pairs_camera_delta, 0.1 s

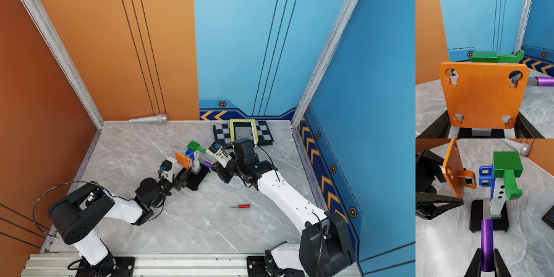R 27 113 817, -64 8 77, 56 -64 53, 14. L -104 111 854, 56 -64 53, 83 42 -37, 70. Camera 896, 0 -64 -77

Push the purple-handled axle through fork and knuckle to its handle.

R: grip=-14 | L: position x=+1 y=-5 z=+3 rotation rx=+0.0 ry=-0.3 rz=-0.4 grip=-12
